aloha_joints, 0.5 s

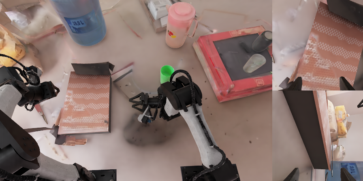R joints 20 165 64 79 -62 -98, 352 59 88, 10 98 -17, 20 15 97, 61. L joints 34 106 70 -35 18 14, 363 411 260, 43 -8 -90, 24 -95 20, 55. Camera 59 14 911, 41 3 -91, -4 -100 -5
[0.591, 1.849, 1.216, -0.604, 0.318, 0.243, 0.58, 0.349, 2.875, 1.119, 1.387, -1.089, -1.716, 0.65]

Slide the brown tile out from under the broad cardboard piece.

[0.572, 2.285, 1.641, -0.800, 0.328, 0.503, 0.45, 0.349, 2.875, 1.119, 1.387, -1.089, -1.716, 0.64]
